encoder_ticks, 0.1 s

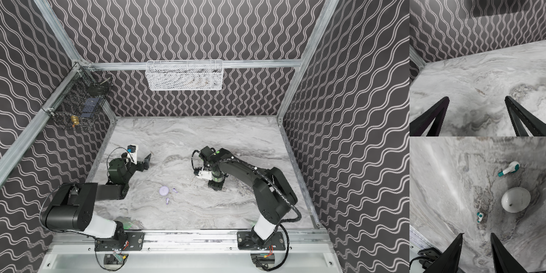R joints 39 96 67 -61 1 -32, 229 -126 62, -1 -1 -100, 94 -34 0, 46. L joints -1 88 19 53 12 7, 386 268 105, 94 -20 -28, -23 -97 -8, 90. Camera -107 -75 875, 62 1 -79, 0 -100 -1
2496,3143,2814,1352,2054,1685,46,2032,3044,2266,2648,2181,2130,90

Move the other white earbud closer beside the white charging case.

2493,3179,2811,1388,2052,1724,46,2032,3044,2266,2648,2181,2130,90
